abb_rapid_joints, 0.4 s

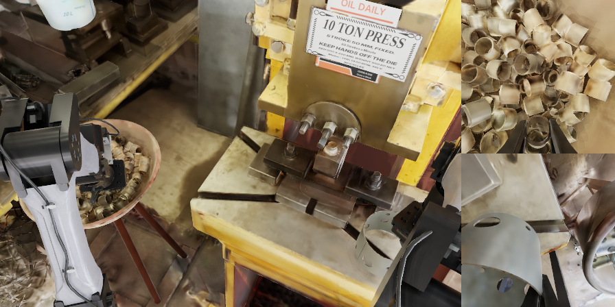R joints -8 111 91 -71 3 18, 353 -241 95, -5 -3 -100, -43 -90 4, 4. L joints 39 116 47 13 3 2, 326 446 -47, 46 31 -83, 57 -82 1, 26. Camera -87 -100 757, 59 30 -76, 45 -89 0
T_ROB_R: MoveAbsJ [-7.6,111.3,90.8,-71.3,2.5,17.5], vmax, fine, tool0;
T_ROB_R: g_MoveTo 3.5;
T_ROB_L: MoveAbsJ [38.8,115.6,47.4,12.8,3.0,2.4], vmax, fine, tool0;
T_ROB_L: g_MoveTo 25.7;

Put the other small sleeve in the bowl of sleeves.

T_ROB_R: MoveAbsJ [-7.3,111.3,90.7,-73.2,2.6,17.8], vmax, fine, tool0;
T_ROB_R: g_MoveTo 0.0;
T_ROB_L: g_MoveTo 14.9;
